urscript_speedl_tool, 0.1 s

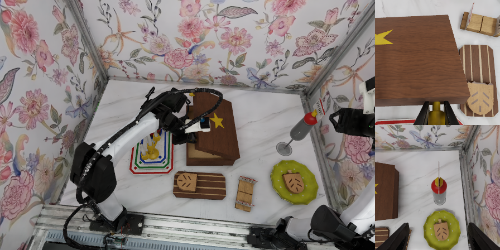R 465 494 345, 5 73 69, 99 2 -10, 70. L 34 713 398, 59 80 -1, -2 1 -100, 17. Camera 899, 1 84 54, 100 -2 0

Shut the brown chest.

speedl(in_tool([-0.003, -0.004, -0.001, 0.00, 0.00, 0.00]), a=5) # right
rq_move(64) # right
speedl(in_tool([-0.102, 0.003, 0.076, 0.01, -0.26, -0.02]), a=5) # left
rq_move(218) # left
